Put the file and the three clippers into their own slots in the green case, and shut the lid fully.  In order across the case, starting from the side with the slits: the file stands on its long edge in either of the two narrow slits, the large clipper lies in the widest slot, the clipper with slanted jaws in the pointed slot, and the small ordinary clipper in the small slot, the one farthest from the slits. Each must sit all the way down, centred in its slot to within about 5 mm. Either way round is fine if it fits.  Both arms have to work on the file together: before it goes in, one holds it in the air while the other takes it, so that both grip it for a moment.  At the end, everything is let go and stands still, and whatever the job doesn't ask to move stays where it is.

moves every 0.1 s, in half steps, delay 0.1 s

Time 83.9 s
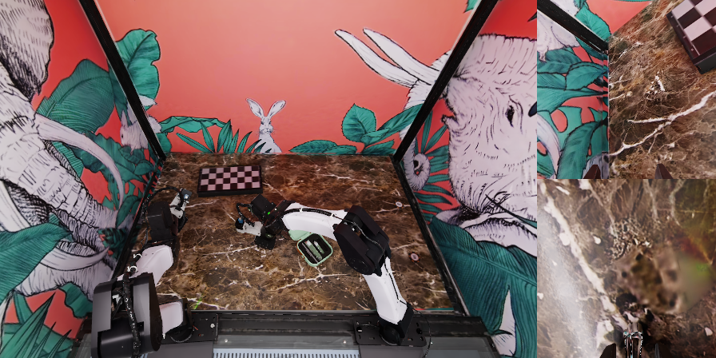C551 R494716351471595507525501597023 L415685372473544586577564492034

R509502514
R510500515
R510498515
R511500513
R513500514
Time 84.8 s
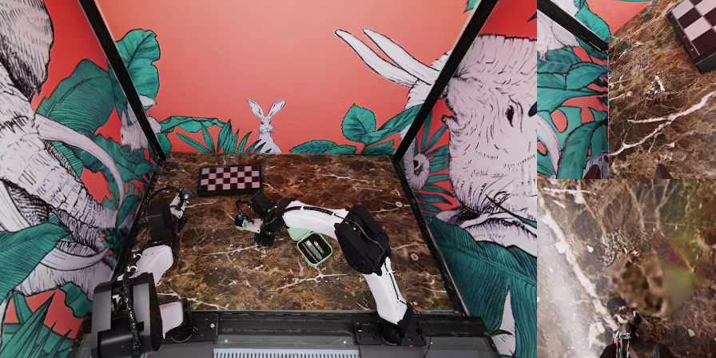C551 R493714353470595508524499597023 L415685372473544586577564492034

R519508513497502495500
R520508508497502495500
R517506507
R512498503
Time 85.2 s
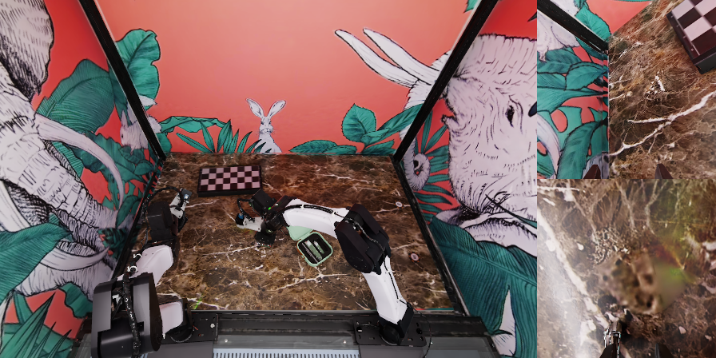C551 R494714355470595508524499597023 L415685372473544586577564492034

R510492497
R520486490496508497500
R530484483496514497500
R541478478498520496500
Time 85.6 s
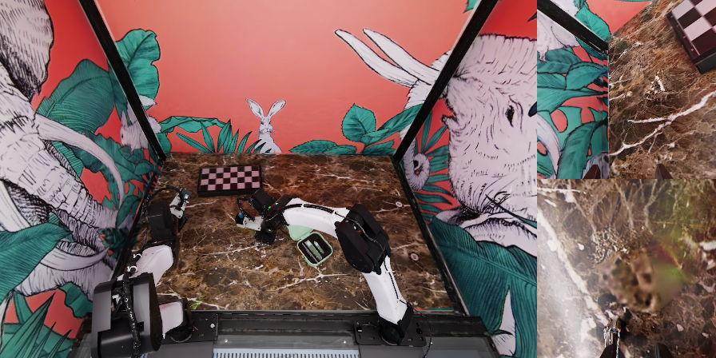C551 R494713355471595508525500597023 L415685372473544586577564492034

R546466476499524498500
R532462487503520501500
R518468496504514500500
R512482501504510500500
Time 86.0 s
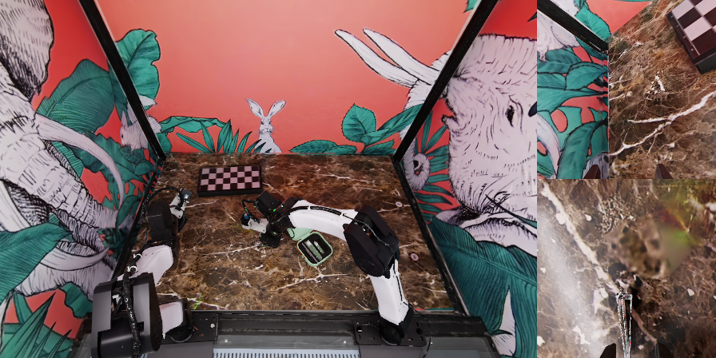C551 R498711351472596508531502595023 L415685372473544586577564492034

R513490500504508498500
R513490500504506498500
R513490500504506498500
R509488500504506498500
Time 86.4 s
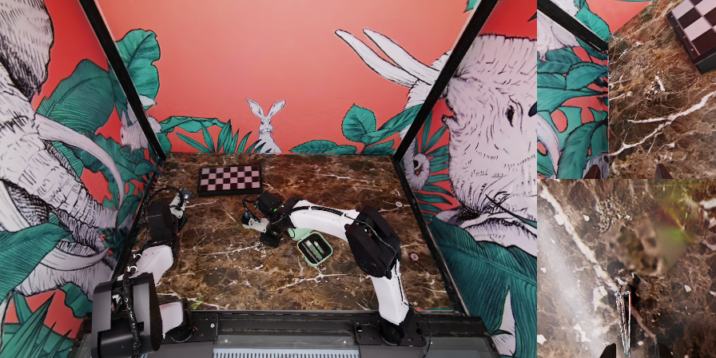C551 R499711351472596508533501594023 L415685372473544586577564492034

R505488502
R503492501
hold
R501504497
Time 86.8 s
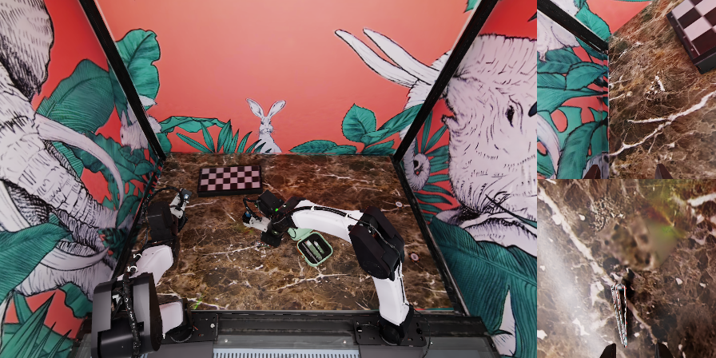C551 R500709352473596511535500594023 L415685372473544586577564492034

R501504497
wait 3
R505512491494492487500
R508522485490486474500
R496526491487482464500
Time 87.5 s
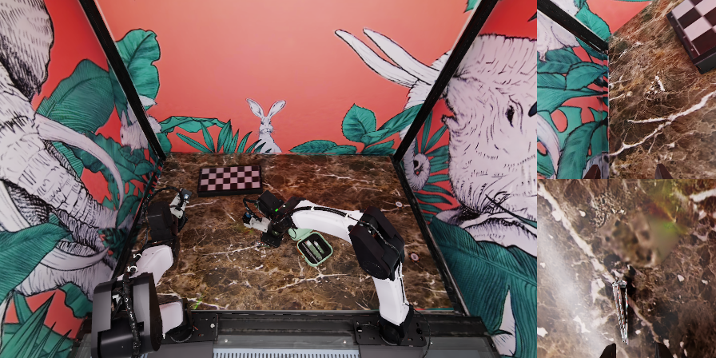C551 R500708351475596510535500594023 L415685372473544586577564492034

R486534498485480459500
R497538495486484462500
R511540490486486467500
R520536486489490472500
